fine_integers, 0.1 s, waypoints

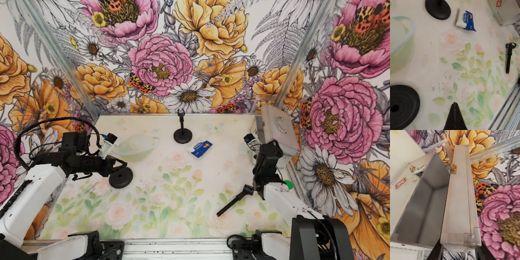R 359 -401 197, 81 -54 -22, -2 -41 91, 40. L 269 221 192, 36 -62 -70, -53 -75 39, 0. Camera -68 -61 797, 65 -1 -76, -1 -100 0
35881,-40071,19701,18093,5819,9398,3952,26936,22148,19250,24014,-5639,7195,0

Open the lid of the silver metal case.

35416,-43425,23622,21277,3498,11643,3385,26980,22153,19342,24005,-5618,7158,0
